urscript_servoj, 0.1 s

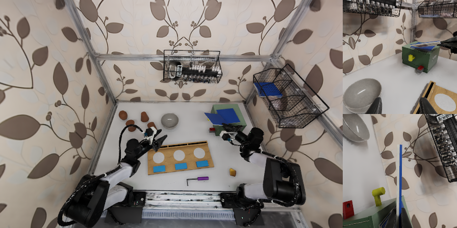R joints -12 81 27 45 -50 -72, 368 -250 193, 78 62 -9, 33 -28 90, 5. L joints -19 65 15 51 29 -1, 289 115 216, 67 -74 0, -74 -67 1, 44. Camera -124 55 898, 63 1 -77, 1 -100 -1
servoj([-0.2137, 1.4114, 0.4625, 0.7937, -0.8662, -1.2604]) # right
rq_move(242) # right
servoj([-0.3397, 1.1428, 0.2617, 0.8968, 0.4990, -0.0094]) # left
rq_move(135) # left

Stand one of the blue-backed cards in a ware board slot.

servoj([-0.1399, 1.3390, 0.5053, 0.7064, -0.8143, -1.0115]) # right
rq_move(255) # right
rq_move(133) # left
